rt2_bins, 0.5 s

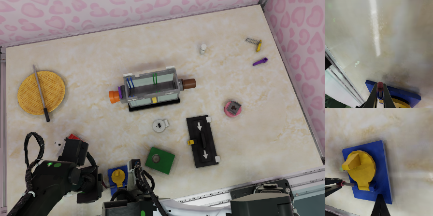R 109 130 21, 27 33 -90, -15 -91 -38, 0. L 134 209 24, -27 -24 -93, 96 -6 -27, 8. Camera 156 3 767, 27 -6 -96, -21 -98 0

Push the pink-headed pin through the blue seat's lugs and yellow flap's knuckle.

0 128 129 128 129 128 129 255 127 122 129 128 126 132 255
